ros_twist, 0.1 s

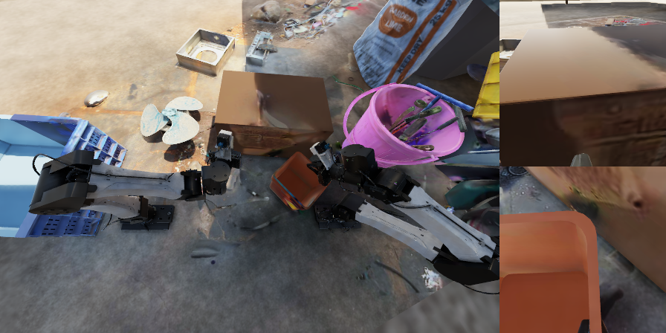R 162 -247 152, 51 49 -71, 68 -73 -1, 4. L 226 54 223, 97 -22 -8, -22 -97 -1, 0. Camera -84 16 710, 39 -5 -92, -1 -100 5

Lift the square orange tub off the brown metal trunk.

right_twist: {linear: {x: 0.003, y: 0.007, z: 0.026}, angular: {x: 0.00, y: 0.00, z: 0.00}}
right_gripper: {position: 0.044}
left_twist: {linear: {x: 0.000, y: 0.000, z: 0.000}, angular: {x: 0.00, y: 0.00, z: 0.00}}
left_gripper: {position: 0.000}
